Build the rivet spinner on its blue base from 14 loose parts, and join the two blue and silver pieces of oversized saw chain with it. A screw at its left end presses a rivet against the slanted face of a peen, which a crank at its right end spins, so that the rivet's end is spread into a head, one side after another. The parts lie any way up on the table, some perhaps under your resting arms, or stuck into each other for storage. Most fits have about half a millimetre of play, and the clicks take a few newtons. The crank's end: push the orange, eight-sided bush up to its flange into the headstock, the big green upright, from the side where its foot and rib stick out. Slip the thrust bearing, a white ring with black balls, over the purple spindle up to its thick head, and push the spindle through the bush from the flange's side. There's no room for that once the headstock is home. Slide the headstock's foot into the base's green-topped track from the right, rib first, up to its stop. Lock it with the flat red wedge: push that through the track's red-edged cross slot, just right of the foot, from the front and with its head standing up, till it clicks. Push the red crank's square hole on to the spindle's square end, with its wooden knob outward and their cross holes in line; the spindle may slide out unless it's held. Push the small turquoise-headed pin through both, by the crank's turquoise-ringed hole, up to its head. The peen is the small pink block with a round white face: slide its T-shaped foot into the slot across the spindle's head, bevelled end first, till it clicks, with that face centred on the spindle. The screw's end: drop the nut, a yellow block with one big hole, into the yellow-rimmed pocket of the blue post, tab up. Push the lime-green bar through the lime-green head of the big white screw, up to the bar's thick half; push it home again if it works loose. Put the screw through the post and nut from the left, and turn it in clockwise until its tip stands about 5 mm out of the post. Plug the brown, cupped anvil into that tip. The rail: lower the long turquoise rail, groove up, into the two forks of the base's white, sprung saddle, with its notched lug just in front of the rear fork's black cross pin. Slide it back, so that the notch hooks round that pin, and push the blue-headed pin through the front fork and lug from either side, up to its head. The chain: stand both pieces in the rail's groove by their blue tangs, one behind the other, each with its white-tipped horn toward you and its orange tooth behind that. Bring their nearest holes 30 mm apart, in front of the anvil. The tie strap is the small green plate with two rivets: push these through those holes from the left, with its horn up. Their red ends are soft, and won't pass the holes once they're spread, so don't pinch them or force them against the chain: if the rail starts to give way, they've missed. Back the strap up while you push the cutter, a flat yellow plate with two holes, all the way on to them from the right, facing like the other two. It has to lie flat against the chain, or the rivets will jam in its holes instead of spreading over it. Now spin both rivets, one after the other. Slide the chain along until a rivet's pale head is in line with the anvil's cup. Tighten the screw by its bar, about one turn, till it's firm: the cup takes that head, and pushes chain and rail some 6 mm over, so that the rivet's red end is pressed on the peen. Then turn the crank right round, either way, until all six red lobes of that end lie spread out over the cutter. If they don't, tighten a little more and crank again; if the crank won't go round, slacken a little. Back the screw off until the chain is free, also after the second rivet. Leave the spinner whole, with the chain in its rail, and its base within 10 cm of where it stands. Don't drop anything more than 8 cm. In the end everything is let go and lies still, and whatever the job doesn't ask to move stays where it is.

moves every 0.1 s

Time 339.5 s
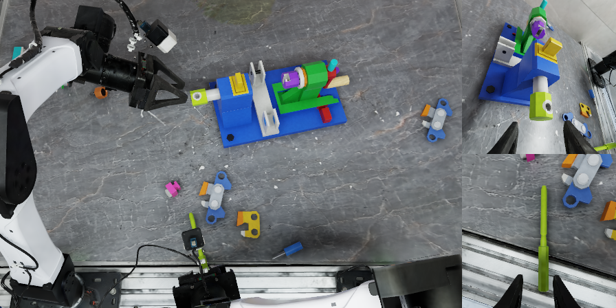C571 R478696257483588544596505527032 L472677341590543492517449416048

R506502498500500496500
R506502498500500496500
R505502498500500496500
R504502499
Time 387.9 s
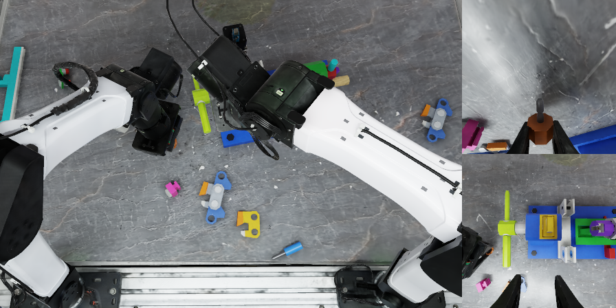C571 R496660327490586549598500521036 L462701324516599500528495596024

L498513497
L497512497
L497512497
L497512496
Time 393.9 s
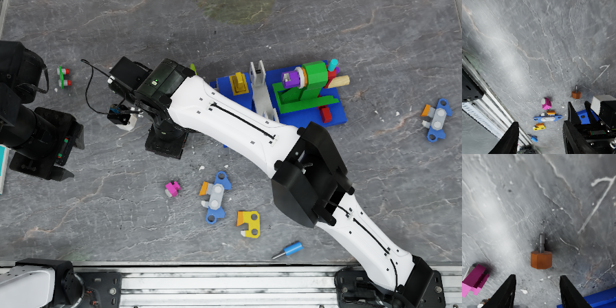C571 R463698321492600501527501596046 L427667303516599499528497596047

R496513507501502503500
R496511507502502503500
R497511506501502502500
R496508506501502503500
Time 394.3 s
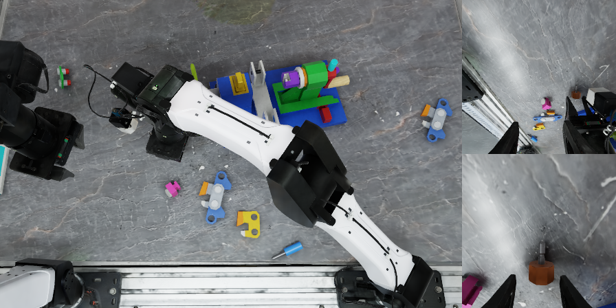C571 R463702321491600501527501596046 L427667304516599499528497596047

R496506507501502503500
R498508506
R499508505
R499508504501502501486
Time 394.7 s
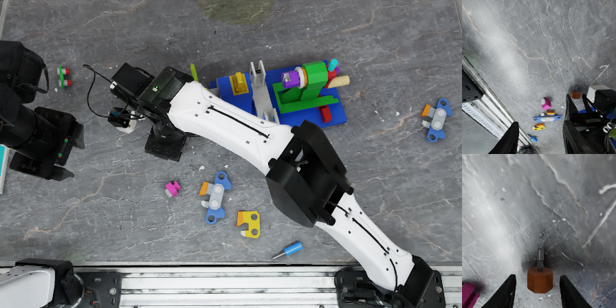C571 R462703322489599502527501596044 L427667304516599499528497596047

R500507503500502500486
R501505504500502500492
R501503504
R500501504
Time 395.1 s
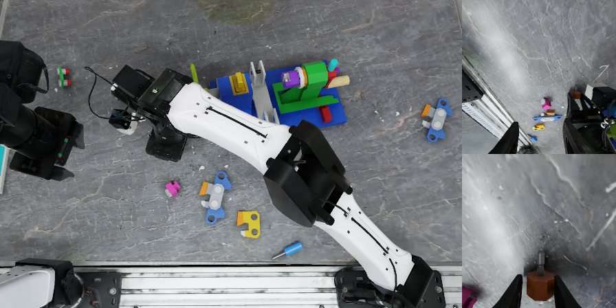C571 R462704322490599502527501596033 L427667304516599499528497596047

R500500505
R500500504501502501490
R499500503501501501490
R499500502501501501494
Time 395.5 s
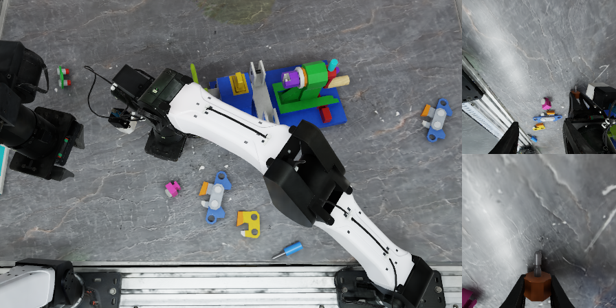C571 R461704322489599502528501596025 L427667304516599499528497596047

hold
hold
hold
R501500500500500500476
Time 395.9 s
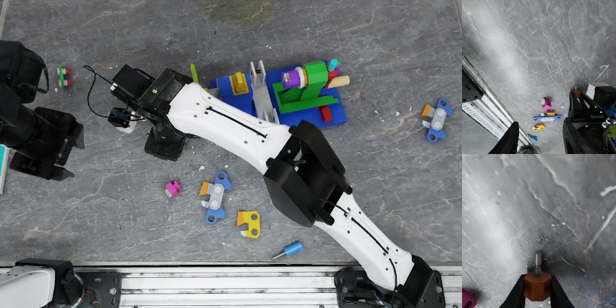C571 R461704322489599503528501596025 L427667304516599499528497596047

R501500500500500500476
R501500500500500500476
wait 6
R502483500
R502466501
R502450507505495504490
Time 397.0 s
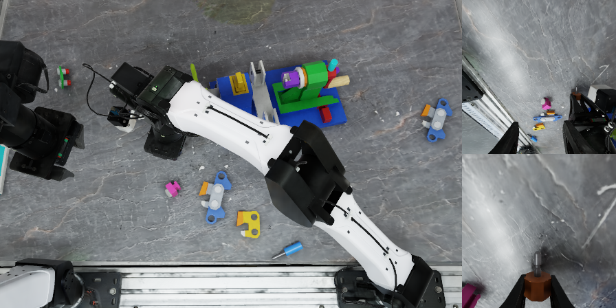C571 R461701322488599503528500596025 L427667304516599499528497596047

R502439513509489509490
R507439516512484510490
R506428520515482514490
R500419524518480518490
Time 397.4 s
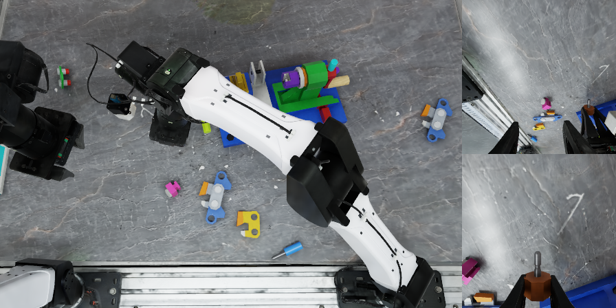C571 R464689327482598509518495598025 L427667304516599499528497596047

R497418523519478519490
R496421522519477519490
R497425520518477518490
R498428518518477517490
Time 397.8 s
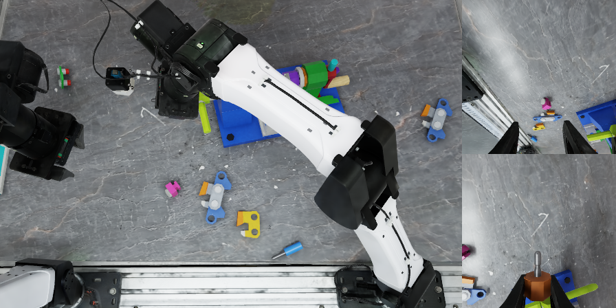C571 R465671334465592518502482598025 L427667304516599499528497596047

R498426518518477518490
R499426516519476519490
R501424515520476521490
R514433513517480517490
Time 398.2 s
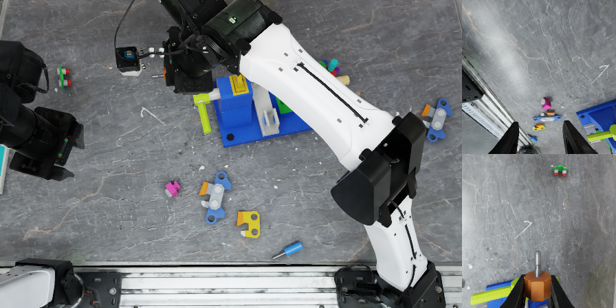C571 R467659341450584520488470595025 L427667304516599499528497596047

R525445511513483513490
R520460505509488509490
R523478501505491505490
R527491497502493502490
